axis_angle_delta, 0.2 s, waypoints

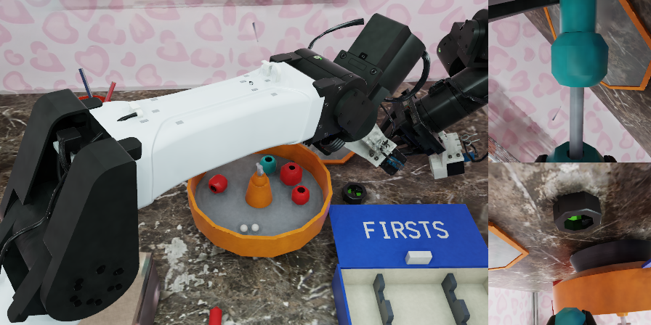R 416 -219 99, 5 68 -73, -98 19 11, 15. L 436 -133 164, 81 -11 -58, -38 65 -65, 34. Camera -56 19 543, 71 -4 -70, -6 -100 0

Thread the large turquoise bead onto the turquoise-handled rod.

right position: -0.2 -0.1 -0.2; rotation: -0.66 0.71 0.25 0.6; gripper: 0.0
left position: -0.1 -0.1 -0.6; rotation: 0.57 -0.14 0.81 1.3; gripper: 2.3
